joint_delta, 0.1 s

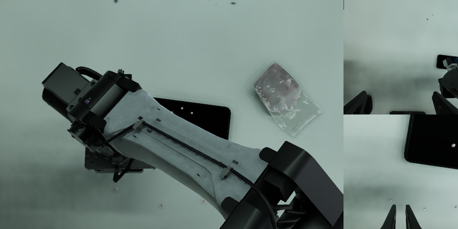R joints 54 115 87 -62 0 51, 222 73 58, -1 0 -100, 5 -100 0, 15. L joints 14 77 97 -85 6 12, 270 278 308, 45 0 -89, 1 -100 0, 95. Camera 49 -6 790, 33 1 -94, 4 -100 0

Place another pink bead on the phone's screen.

R560512470535498591501
